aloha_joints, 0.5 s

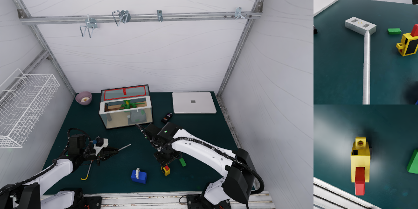R joints 52 85 73 -79 -1 18, 149 -113 143, 0 -1 -100, 54 -84 0, 46. L joints -2 65 20 -1 68 42, 213 145 125, 24 -93 -26, -97 -25 0, 16. Camera -129 -75 856, 67 0 -74, -2 -100 -2
[-0.027, 1.143, 0.345, -0.012, 1.191, 0.732, 0.17, 0.902, 1.478, 1.269, -1.377, -0.009, 0.311, 0.49]

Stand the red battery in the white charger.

[-0.027, 1.143, 0.345, -0.012, 1.191, 0.732, 0.00, 0.914, 1.456, 1.113, -1.234, -0.012, 0.333, 0.49]
